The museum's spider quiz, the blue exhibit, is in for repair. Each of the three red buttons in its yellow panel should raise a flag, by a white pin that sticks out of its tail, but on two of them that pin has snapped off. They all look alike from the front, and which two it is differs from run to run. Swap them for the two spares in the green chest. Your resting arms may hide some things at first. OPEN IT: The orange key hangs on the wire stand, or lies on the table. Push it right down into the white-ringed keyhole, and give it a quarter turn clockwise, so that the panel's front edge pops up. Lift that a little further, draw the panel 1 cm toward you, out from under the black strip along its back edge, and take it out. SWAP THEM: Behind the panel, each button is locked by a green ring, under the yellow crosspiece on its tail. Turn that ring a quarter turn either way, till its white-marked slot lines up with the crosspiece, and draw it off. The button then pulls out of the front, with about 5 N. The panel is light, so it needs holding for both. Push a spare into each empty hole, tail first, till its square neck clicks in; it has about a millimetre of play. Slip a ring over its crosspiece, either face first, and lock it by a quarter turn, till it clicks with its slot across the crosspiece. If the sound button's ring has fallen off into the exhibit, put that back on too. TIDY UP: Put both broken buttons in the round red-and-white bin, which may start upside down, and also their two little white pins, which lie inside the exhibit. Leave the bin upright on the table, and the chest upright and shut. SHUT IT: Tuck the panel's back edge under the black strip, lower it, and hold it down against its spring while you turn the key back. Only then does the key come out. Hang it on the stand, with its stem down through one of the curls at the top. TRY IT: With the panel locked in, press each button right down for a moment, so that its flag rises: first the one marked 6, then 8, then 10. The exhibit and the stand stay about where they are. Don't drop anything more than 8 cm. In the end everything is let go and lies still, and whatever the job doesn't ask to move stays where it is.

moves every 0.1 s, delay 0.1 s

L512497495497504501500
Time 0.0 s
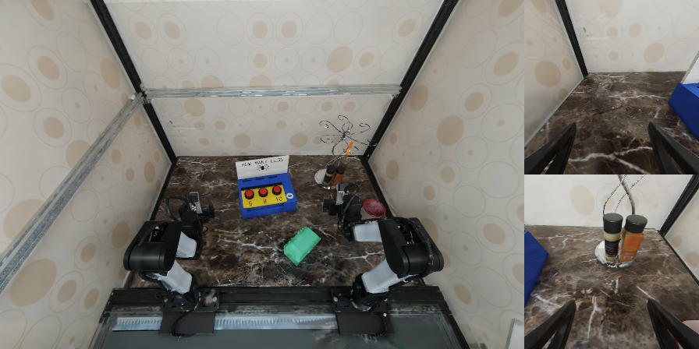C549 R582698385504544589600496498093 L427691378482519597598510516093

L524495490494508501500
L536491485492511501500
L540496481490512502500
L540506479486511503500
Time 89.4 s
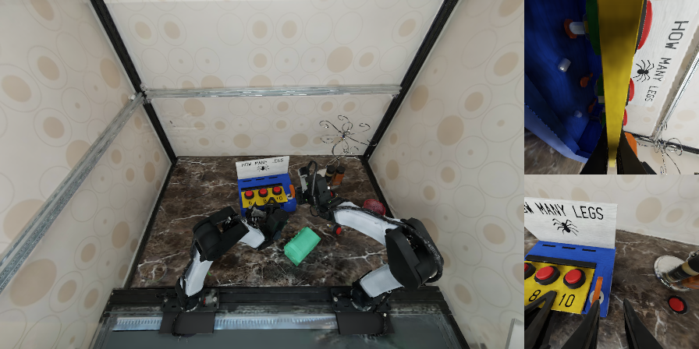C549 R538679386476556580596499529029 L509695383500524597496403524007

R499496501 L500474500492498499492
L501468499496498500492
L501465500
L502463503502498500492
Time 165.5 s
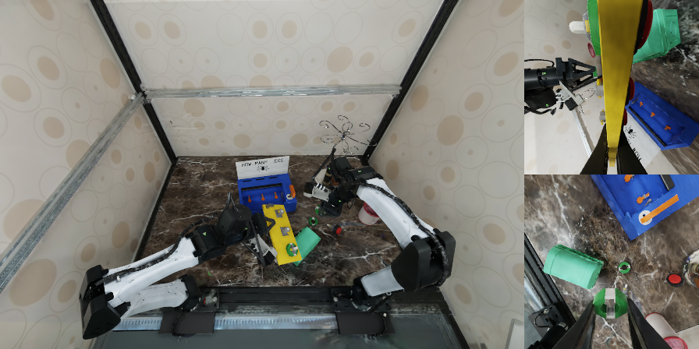C549 R555674354472595513543501590039 L509661334573550547444583500007

R524533522493516490490
R525534524494517490490
R526535525494517490490
R526532524494516490490
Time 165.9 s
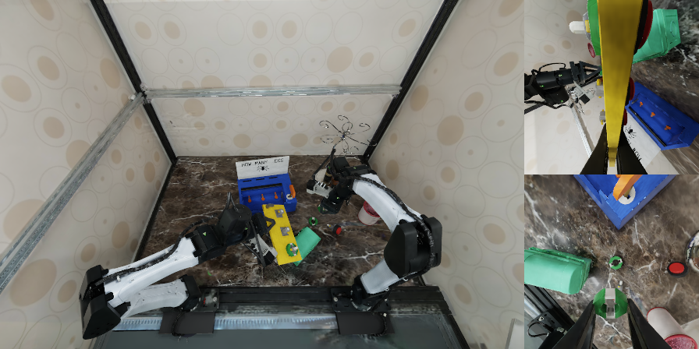C549 R560681360479597511555503584039 L509661334573550547444583500007

R528534525494517490490
R529533525495517490490
R529532524496517490490
R531535523495517490490
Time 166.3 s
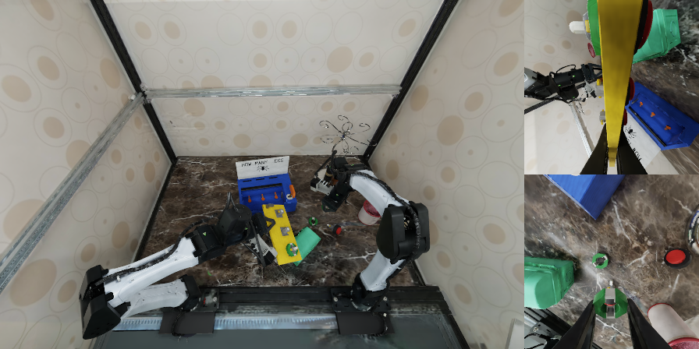C549 R568691368487599507569504573039 L509661334573550547444583500007

R531536522495516490490
R533537522495516490490
R531538518495515490490
R527536514496513491490
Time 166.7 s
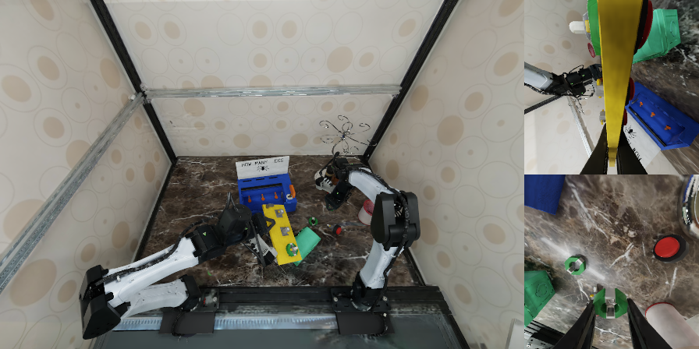C549 R576700374494600504579502561039 L509661334573550547444583500007

R523532511496510492490
R517525507497507493490
R513523505497505494490
R510523502498504495490
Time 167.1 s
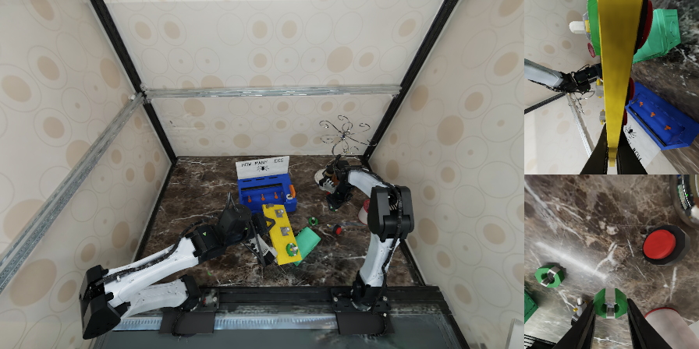C549 R581707378497600502584501554039 L509661334573550547444583500007

R509523500498503495490
R509524498497503495490
R508524494495503495490
R508525491494502495490
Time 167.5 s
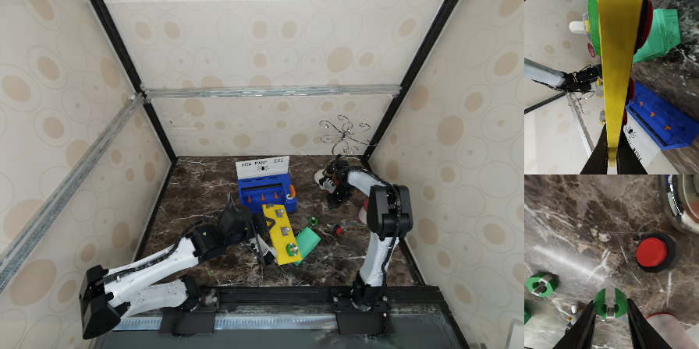C549 R582709380498600505585499553039 L509661334573550547444583500007

R507526490494502496490
R507526490494502496490
R507526490494502496490
R507523490494502496490
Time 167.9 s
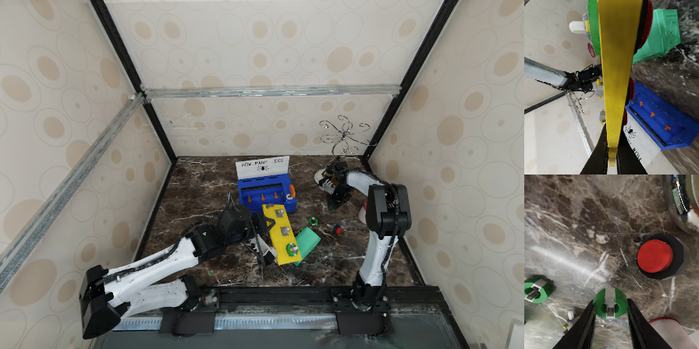C549 R582712381498600505585499553039 L509661334573550547444583500007

R507520489494502496490
R507518489494502496490
R507518488494502496490
R508518488494502496517
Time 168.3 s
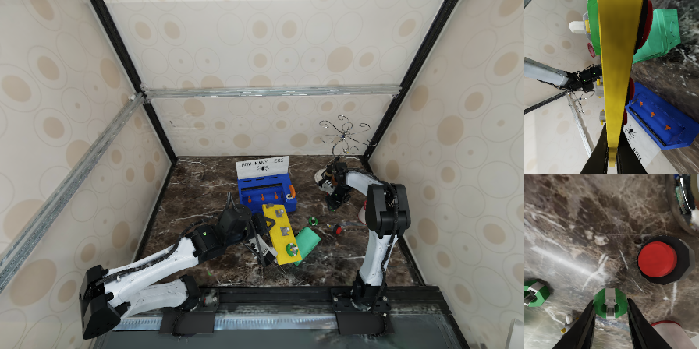C549 R582713381498600505585499553039 L509661334573550547444583500007

R507515489495502496517
R505509494497501497514
R502502498
hold
